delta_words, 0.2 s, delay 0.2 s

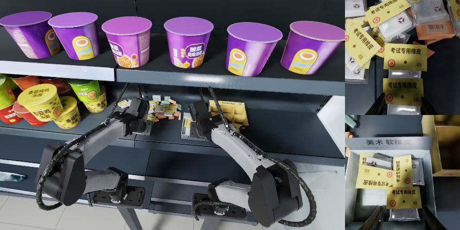R 126 620 522, 7 79 60, 99 0 -12, 55. L -127 642 565, 13 79 60, 98 1 -22, 47. Camera 657, 0 70 71, 100 0 0

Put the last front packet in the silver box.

R right 20 up 53 near 20 tipaway 10 ccw 7 tipright 1 open 6 L left 6 up 54 near 20 tipaway 4 ccw 3 close 46
